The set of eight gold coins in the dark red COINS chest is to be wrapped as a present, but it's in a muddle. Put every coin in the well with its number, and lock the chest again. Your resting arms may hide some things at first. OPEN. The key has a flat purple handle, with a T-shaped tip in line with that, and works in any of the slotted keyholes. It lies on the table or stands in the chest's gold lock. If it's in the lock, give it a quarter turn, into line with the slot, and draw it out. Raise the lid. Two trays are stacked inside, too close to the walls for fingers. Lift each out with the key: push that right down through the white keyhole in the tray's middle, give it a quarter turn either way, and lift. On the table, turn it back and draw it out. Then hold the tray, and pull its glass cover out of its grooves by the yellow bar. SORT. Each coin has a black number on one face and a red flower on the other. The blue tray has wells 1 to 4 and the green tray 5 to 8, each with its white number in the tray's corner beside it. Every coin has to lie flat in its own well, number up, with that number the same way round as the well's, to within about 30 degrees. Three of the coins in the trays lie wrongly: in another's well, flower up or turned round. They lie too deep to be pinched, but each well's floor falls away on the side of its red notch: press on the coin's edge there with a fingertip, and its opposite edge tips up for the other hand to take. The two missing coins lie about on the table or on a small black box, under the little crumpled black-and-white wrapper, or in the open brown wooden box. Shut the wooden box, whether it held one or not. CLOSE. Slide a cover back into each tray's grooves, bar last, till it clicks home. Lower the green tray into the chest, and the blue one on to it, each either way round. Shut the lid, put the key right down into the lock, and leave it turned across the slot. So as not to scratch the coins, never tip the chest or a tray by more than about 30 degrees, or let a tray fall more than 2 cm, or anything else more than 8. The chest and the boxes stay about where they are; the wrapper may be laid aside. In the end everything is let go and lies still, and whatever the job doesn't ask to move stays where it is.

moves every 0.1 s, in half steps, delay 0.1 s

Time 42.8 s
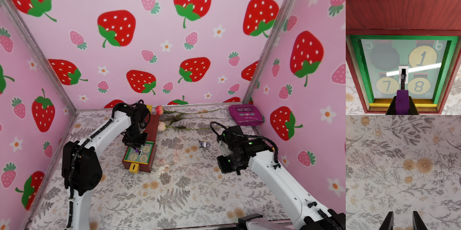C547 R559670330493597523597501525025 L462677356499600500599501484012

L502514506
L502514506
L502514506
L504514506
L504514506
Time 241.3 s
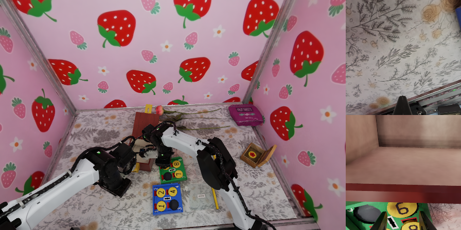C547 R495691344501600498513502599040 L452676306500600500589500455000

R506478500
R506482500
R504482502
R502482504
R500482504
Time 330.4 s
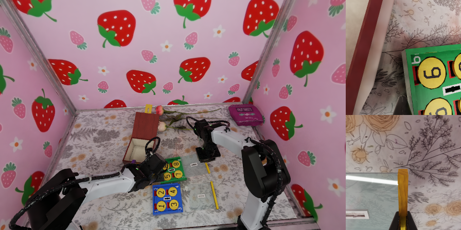C547 R545692347502600500598498520008 L485696336515584552598480505000

R508506499
R508506499
R506506498
R504506496
R504506496
R504506496
R504510498
R504512498
R502516498
R502518498
R500518500
R498518504
R494516504
R492514503
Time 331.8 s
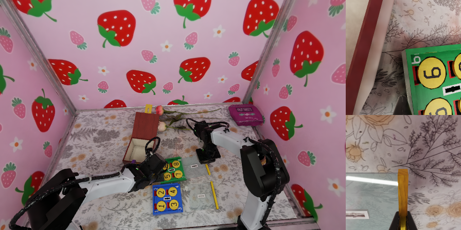C547 R545694346502600499598498520008 L485696336515584552598480505000

R490510501
R484508501
R478506498
R476506498
R478504498
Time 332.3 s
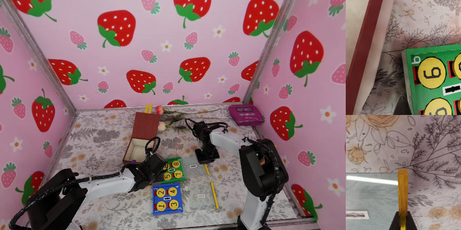C547 R544695346502600500598498519008 L485696336515584552598480505000

R476504498
R470504496500500504493
R468504496
R474504496
R482504499
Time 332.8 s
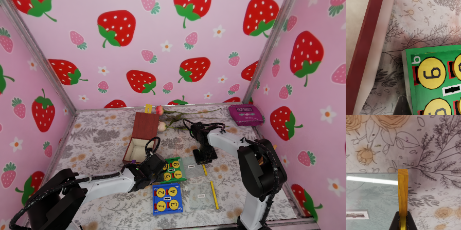C547 R541695346502600500598498519008 L485696336515584552598480505000

R486504501
R486504501
R486504501
R486502501
R488502501
R492500501
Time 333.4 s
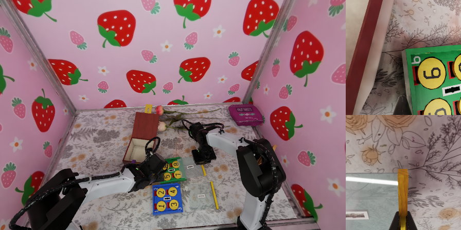C547 R540695346502600500598498519008 L485696336515584552598480505000

hold
hold
hold
R478500496 L504498500
R458502493500500502493 L504498500
R443502488 L504500500
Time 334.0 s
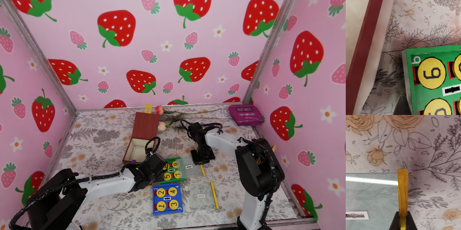C547 R535695345501600500598499520008 L485696336515584552598480505000

R439504485500502504493 L504498500
R443502486497504510514 L504500500
R445502486495504516500 L504500500
R447500488494504522508 L504498500
R448496492496506524500 L504498500
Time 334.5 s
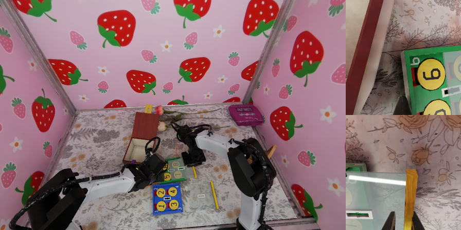C547 R526696342497600498598503520020 L485696336514584552598480505000

R444496494496504526506 L504498502
R446496494496502524508 L504498502
R456496499496502522505 L504496502
R462496499499502516500 L506494504
R468496502501502510500 L508494505
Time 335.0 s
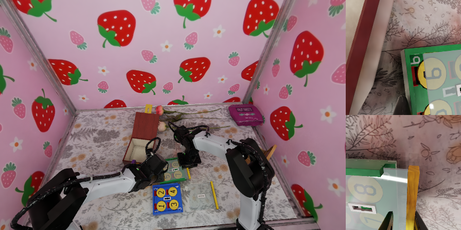C547 R519696340486599494597514518026 L486697336515584552598480505000

R470496502501502508500 L508496503
R472496502502502506500 L506500500
R474496504502502506500 L508500501
R468496502502500506500 L510498501
R468496502501500508500 L510498501
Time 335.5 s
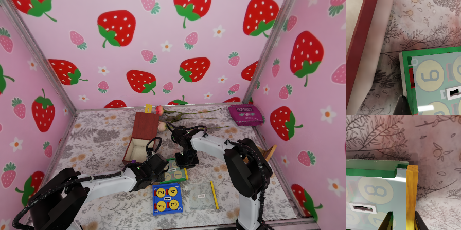C547 R517696340487599494598514517026 L486697336513584553598481505000

R470496502503498508500 L510498499
R472494504503498510500 L510496499
R472494504503498510500 L512496499
R472496504501498512500 L510496499
R472494504501498512500 L510496501
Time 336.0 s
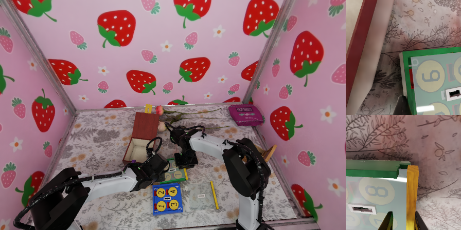C547 R516696340488599495598512517026 L486697336512584553598482506000

R474494504501498512500 L510496501
R486496505501500508500 L510496501
R488496505501500508500 L512496501
R488496505502500506500 L512496501
R488496505502500506500 L510496501
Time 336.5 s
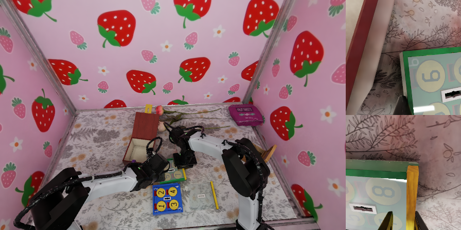C547 R515696339487599494597514518027 L486697336512584552598482506000

R488496505502500506500 L510496501
R488496505502500506500 L510496501
R488496505502500506500 L508496503
R488496505502500506500 L508496501
R488496505502500506500 L508496503
R488496503502500506500 L508496501
R490496505502500506500 L508496503
R490496503502500506500 L508496501
R490496503502500506500 L508496503
R490496505502500506500 L508496503
R500498502502500506500 L502498500
R510500501502500506500 L496498500
R514496501502500506500 L494494500
R516492501 L490488499
R516468501 L488468497
R516446501506496500500 L486446497
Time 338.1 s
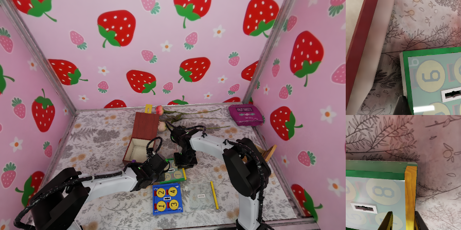C547 R515695340483598493597518515027 L486696336512584552598482506000

R516446501506496498500 L486446497
R516448501506496498500 L486456503
R518458499504496496500 L487472507
R531474492503498490500 L472490504503496508500
R553494486500498480500 L452510494499494516500
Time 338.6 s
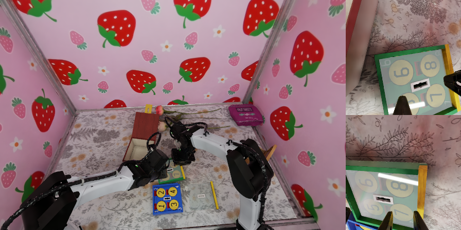C547 R508688342472596496594528518027 L491688337523582553596472501000

R564504481498500474500 L446514494496492520500
R564506481498500472500 L446516494496492520500
R560510482498502472500 L451520490496492520500
R551514488498502476500 L457520491495494516500
R539512491497502482500 L470514494495494512500
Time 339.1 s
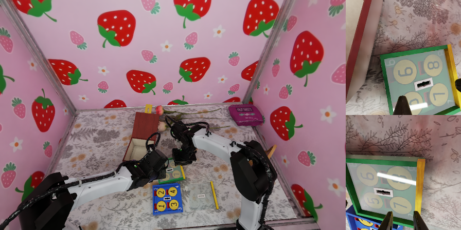C547 R513688340478598495596522519027 L486689336517583553598478503000

R526508498499502488500 L484506499498496506500
R516502501501502492500 L496500500
R508500503
L504498502
L504498502
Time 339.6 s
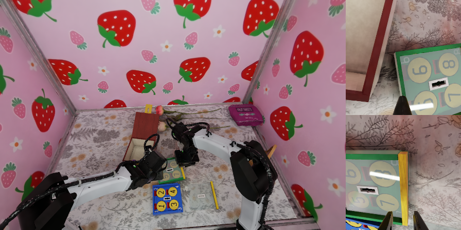C547 R516689339483599495597517519027 L484690335514584552598481504000

R496500502 L506498502
R496500502 L506498502
R496500502 L504498502
R496500502 L504498502
R496500502 L504498502
R496500502 L504498502
L506498502
R521500482500502498500 L501498482500504496500
R547498463500504494500 L497496462500508494500
R558498454500506494500 L494496449501508492500
R564494455501506492500 L493498439501510492500
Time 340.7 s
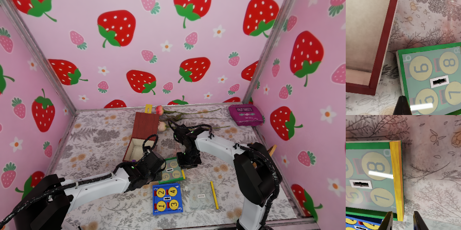C547 R522688334484599496597516517027 L482689331516583553598479503000

R566498453501506490500 L499502436499512490500
R564502455501506490500 L499506440499512492500
R568502451501506488500 L497506438499512490500
R570502449501508488500 L497506438499512490500
R568504451499506488500 L497506438499512492500
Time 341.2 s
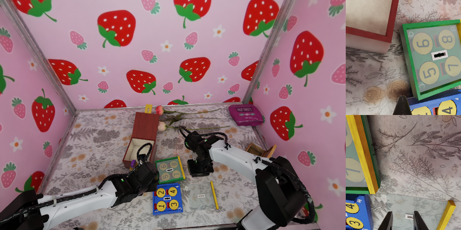C547 R533687325488599498598512514027 L480688321523582553597475498000

R570504447499506486500 L499504440499512492500
R566504451497506486500 L498506442499510492500
R562506453497506488500 L496510446498510494500
R551506464497504488500 L495510456496508496500
R540516469497502490500 L495514463496506498500
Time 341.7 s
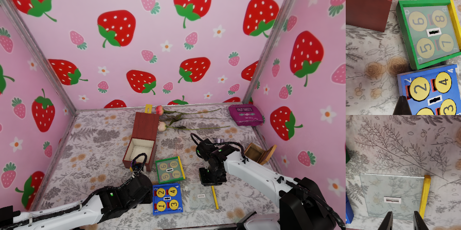C547 R544687316493600500599507510027 L480687312530579553595469492000

R532522474495502490500 L495518465496506498500
R530526478495502490500 L493522465496506500500
R525522484497502492500 L494520469498506500500
R521518490498500494500 L498516476
R517516491500500494500 L498514478
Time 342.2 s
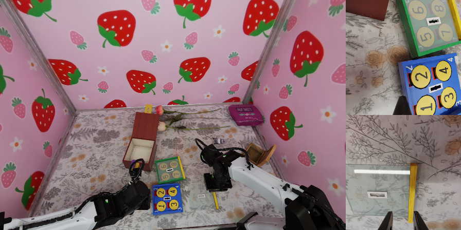C547 R549690312496600499600504508027 L479688307533579551594468490000

R515516493500500494500 L498514480500504500500
R517518491500500494500 L497514482
R515516493 L495514484500504500500
R510512497 L497512490
R506508500 L497510492
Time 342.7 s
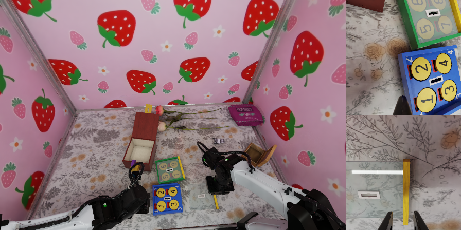C547 R551692311497600499600503507027 L478689305534579550594467489000

R506506500 L498508494
R506506498 L498510494
R506506498 L498510494
R506506498 L498512494
R504506498 L500510494
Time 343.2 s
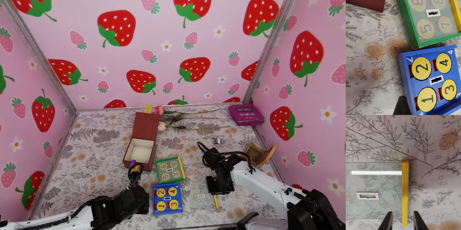C547 R551692311498600500600502507027 L478689304534579550594467489000

R502504498 L500506496
hold
hold
hold
hold
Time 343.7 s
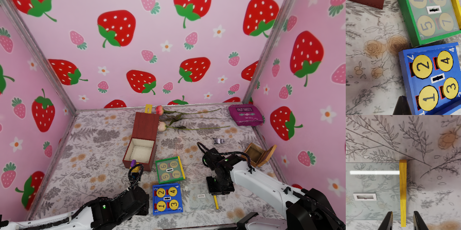C547 R551692311499600499600501507027 L478690304535579550593467488000

hold
R500514500 L500518500
R500524500 L498532502
R500528500 L498538502
R498528502 L504524502
R498524506 L512508507
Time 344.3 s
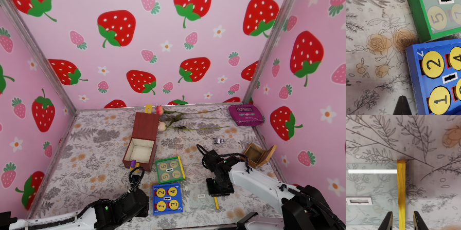C547 R552696310500600498600501508027 L477696303533581549594469488000

R498522506 L514500507
R498520506 L510502505
R498514506 L506504502
R498508506 L510502503
R498502504 L514502503
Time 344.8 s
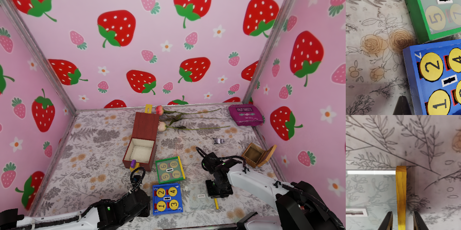C547 R552700311499600498600501508027 L479696304534580550594467488000

L516500503
L514494507
L511488509
L511486509502496494500
L511486509502496496500
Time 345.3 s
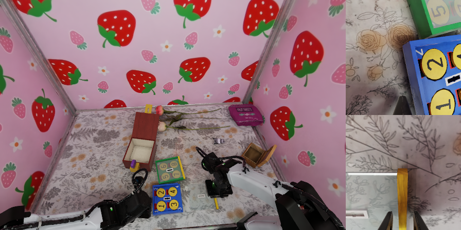C547 R551700311499600499600501508027 L479698303534580549594469487000

L509486509
L509486509
L506492504
hold
hold
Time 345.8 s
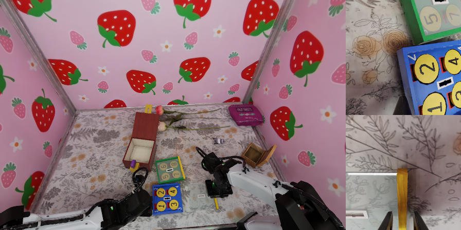C547 R551700311499600499600501508027 L481696304534579551594467488000

R500500500500502500474
R500500500500502500474
R500500500500500500490
R500500500500500500493
R500500500500500500493
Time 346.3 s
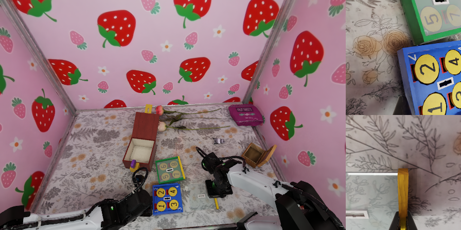C547 R551700311499600499600501508008 L481696304534579551594467488000

R500500500500500500493
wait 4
R500478500
R500454500500498498493
R484450499
R468452504502496496493
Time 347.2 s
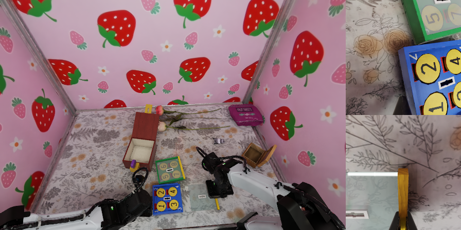C547 R552697311500600499600500508008 L481696304534579550594467488000

R464468499
R466482493
R474490496
R474490500
R474490504502502498493
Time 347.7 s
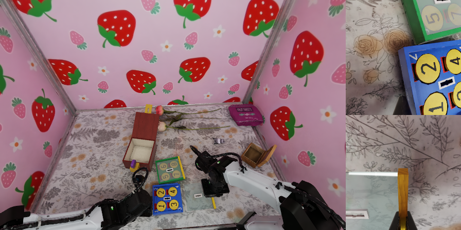C547 R546694309502600498599498510008 L481696304534579550594467488000

R471488506
R472490504
R474490504
R479490506
R483490509
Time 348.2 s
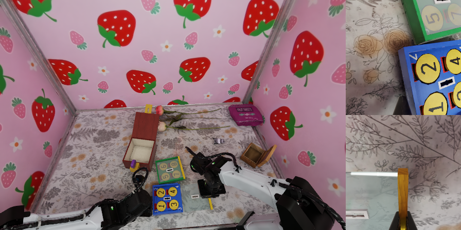C547 R543694309503600498599497510008 L481696304534579550594467488000

R487490509
R487490509
R487490509
R487490509
R490490505
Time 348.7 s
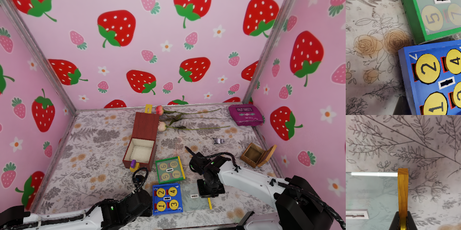C547 R542694310502600499600498509008 L481696304534579550594467488000

R494494502
hold
hold
hold
hold
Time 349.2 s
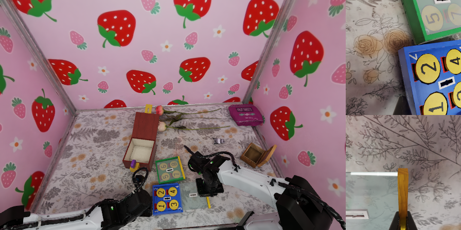C547 R541693310502600499600498509008 L481696304534579550594467488000

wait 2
R498504498500498500493
R498506498
R498510498
R498512500
R498516500
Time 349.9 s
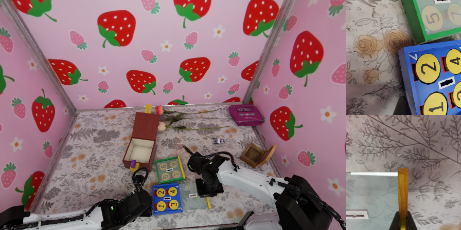C547 R541693310503600499599498510008 L481696304534579550594467488000

R498518500
R496518498
R496516496
R492514493
R490512493
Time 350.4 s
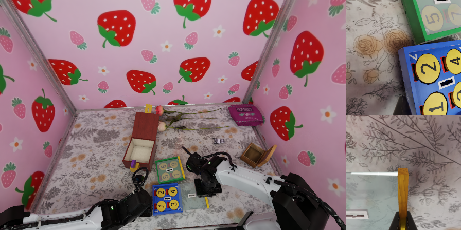C547 R540695310502600500599498511008 L481696304534579550594467488000

R486510495
R484506497
R484506497
R482504497
R482504497498500504493
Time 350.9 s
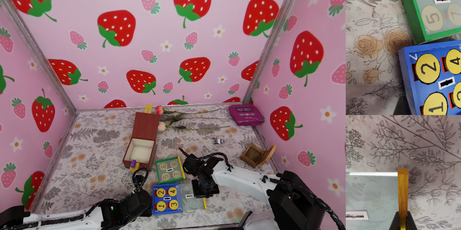C547 R537695309503600500599497510008 L481696304534579550594467488000

R480504496
R486504497
R488504497
R492504497
R494504498
